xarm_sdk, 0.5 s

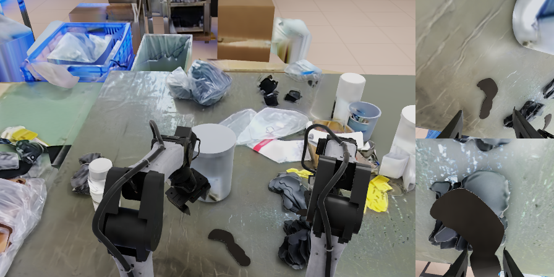R 352 -253 72, -10 2 -99, 13 -99 -4, 38. L 347 90 120, 23 -21 -95, 72 -62 31, 55. Camera -343 -8 856, 80 7 -59, 9 -100 0
right.set_servo_cartesian([351.6, -253.3, 71.8, -178.0, 5.6, 7.5])
right.set_gripper_position(355)
left.set_servo_cartesian([346.7, 90.0, 119.7, 161.9, 0.5, 48.8])
left.set_gripper_position(508)

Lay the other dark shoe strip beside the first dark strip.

right.set_servo_cartesian([346.9, -192.6, 75.5, -178.7, 5.1, 11.7])
right.set_gripper_position(309)
left.set_servo_cartesian([346.7, 89.8, 119.8, 162.0, 0.4, 48.9])
left.set_gripper_position(511)
